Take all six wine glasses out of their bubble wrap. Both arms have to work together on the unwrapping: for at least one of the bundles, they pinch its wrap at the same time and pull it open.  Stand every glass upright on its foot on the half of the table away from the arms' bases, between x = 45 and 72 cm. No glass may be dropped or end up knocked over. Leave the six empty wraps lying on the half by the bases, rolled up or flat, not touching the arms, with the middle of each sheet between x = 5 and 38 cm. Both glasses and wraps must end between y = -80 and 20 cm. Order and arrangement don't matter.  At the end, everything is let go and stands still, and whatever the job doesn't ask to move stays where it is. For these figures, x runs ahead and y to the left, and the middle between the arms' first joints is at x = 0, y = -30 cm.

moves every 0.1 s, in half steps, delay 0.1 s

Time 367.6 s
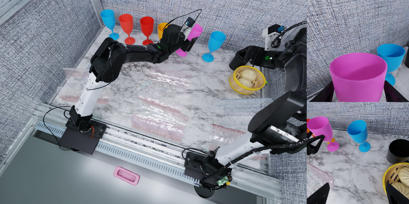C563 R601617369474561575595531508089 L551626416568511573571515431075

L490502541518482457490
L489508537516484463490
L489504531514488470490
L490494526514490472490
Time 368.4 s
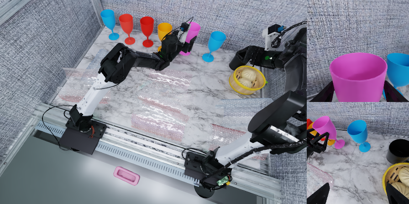C563 R601617369474561575595531508089 L551630421561493579579504439075

L491514518508494485490
L492508515508496487490
L492498515508496487490
L492494515509496489490
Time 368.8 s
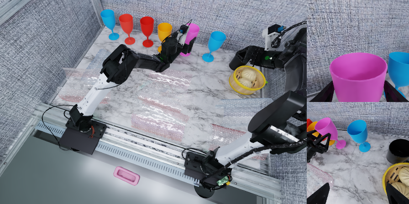C563 R601617369474561575595531508089 L550633422560491579580502440075

L492494515509496489490
L492498513508496491490
L492502513508496491490
L492502513506496492490
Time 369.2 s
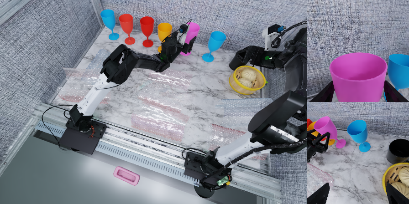C563 R601617369474561575595531508089 L550631422560490579580502440075

L492502513506496492490
L494504513506496492490
L494504513506496492490
L494504513506496492490
L494502513506498492490
L494504513506498492490
L493504511506498494490
L495500510506498494490
L496498508506498494490
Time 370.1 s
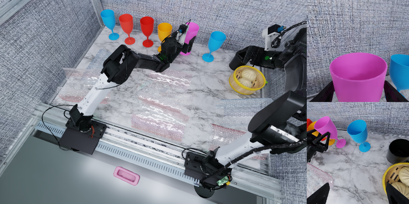C563 R601617369474561575595531508089 L550632423559489580580501441075

L498500507506498494490
L496500508504498494490
L496500508505498496490
L496500506505498496490
L496502506505498496490
L496502506505498496490
L497502505505498496490
L496502506505498496490
L496502506505498496490
L497516505506498494490
L496532506506498494490
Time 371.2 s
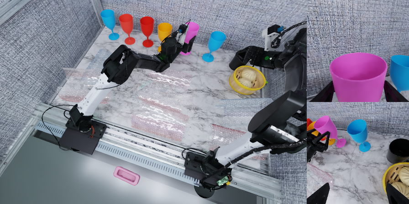C563 R601617369474561575595531508089 L550632423559488580581501441075

L496546506506498494490
L497552505505498496490
L497542505507498496490
L495528504506498494490
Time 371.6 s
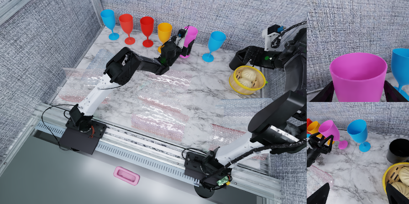C563 R601617369474561575595531508089 L550639423559488580581501441075

L495518504508498493490
L495518504508498493490
L497516503506498494490
L497516503505500496490
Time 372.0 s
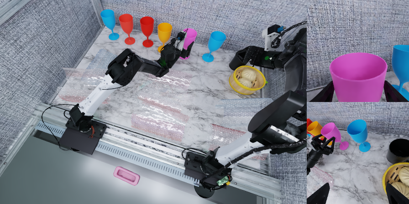C563 R601617369474561575595531508089 L550641423558486580581500441075

L497516505504500499519
L497516503504500499519
L497516503504500499514
L497520505
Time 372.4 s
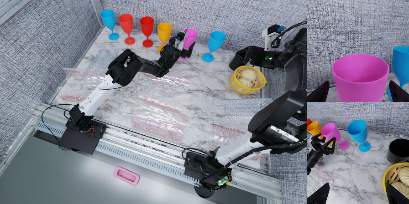C563 R601617369474561575595531508089 L550641423558484580581500441092

L497522505
L497524505
L497524505
L497526505
L497526505
L497526505
L497526505
L491520497499498503500
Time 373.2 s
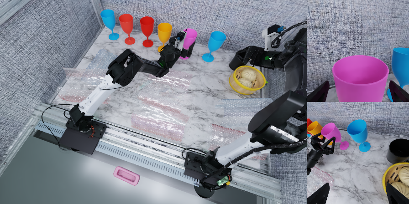C563 R601617369474561575595531508089 L550640423558483580581500441092

L483514487496498506500
L471498467490500509500
L464478453489500510500
L473438460
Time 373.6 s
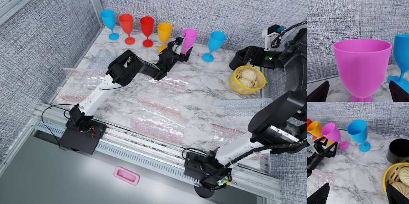C563 R601617369474561575595531508089 L546649421559492580581502441092

L478412463499500496500
L481424462497500497500
L480454458492500502500
L484466463492500502500
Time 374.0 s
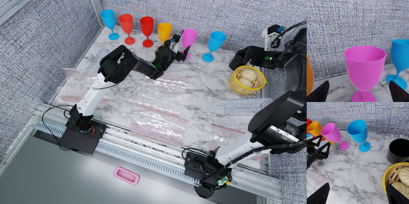C563 R601617369474561575595531508089 L542641416558493581581502442092

L486472469492500502500
L487474473494500502500
L488472475494500502500
L490470474
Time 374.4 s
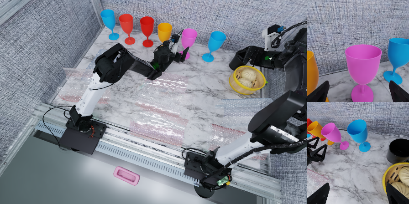C563 R601617369474561575595531508089 L540640413558497581581501442092

L490468474496500501500
L490468476
L492470482
L495474485
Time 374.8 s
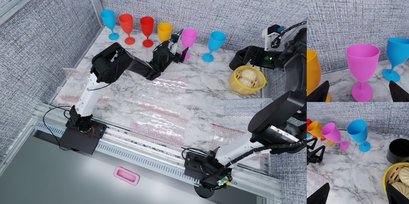C563 R601617369474561575595531508089 L538639411558499581581501442092

L496476487
L496478487
L496478487
L498476486
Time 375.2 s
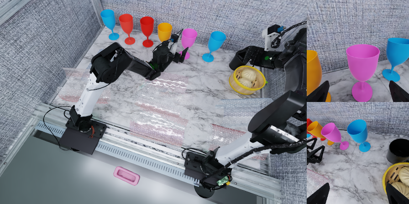C563 R601617369474561575595531508089 L538639411558499581581501442092

L498476486
L499476490
L498482492
L498486492
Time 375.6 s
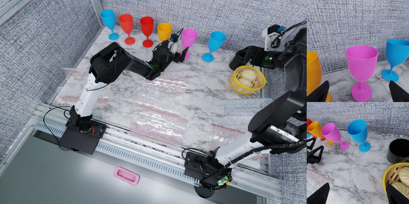C563 R601617369474561575595531508089 L538638410558499581581501442092

L498486492
L498486492
L498486492
L498486492
L498486494
L501488496
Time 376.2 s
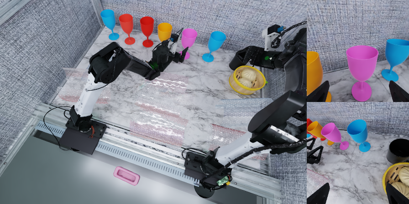C563 R601617369474561575595531508089 L538637409558500581581501442092

L499496498
hold
L500506500
L500504500
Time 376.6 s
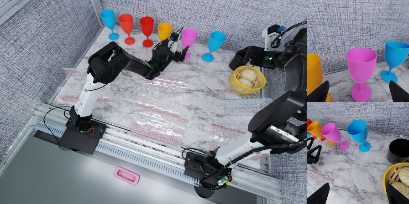C563 R601617369474561575595531508089 L538635409558499581581501442092

hold
hold
hold
hold
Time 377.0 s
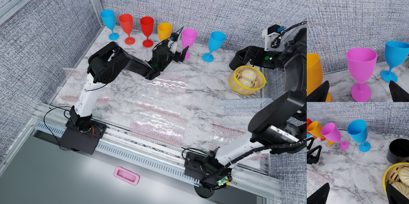C563 R601617369474561575595531508089 L538636409558499581581501442092

hold
hold
hold
hold
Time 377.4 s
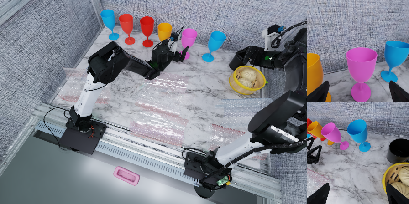C563 R601617369474561575595531508089 L538636409558499581581501442092

hold
hold
hold
hold
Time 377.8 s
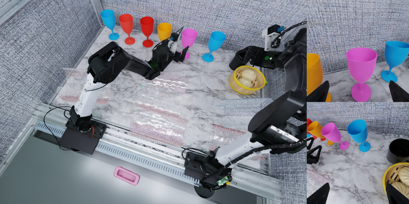C563 R601617369474561575595531508089 L538636409558499581581501442092

done
